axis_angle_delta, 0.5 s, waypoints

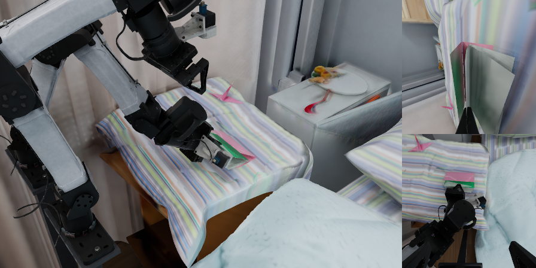R 270 -183 310, 46 1 -89, 1 -100 -1, 95. L 406 -134 44, 84 -5 -55, -55 4 -84, 0. Camera -158 -761 716, 50 62 -61, 78 -63 0

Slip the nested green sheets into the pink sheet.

right position: 0.0 0.0 0.0
left position: 0.3 0.1 -0.4; rotation: 0.27 0.27 0.93 0.7; gripper: 0.0
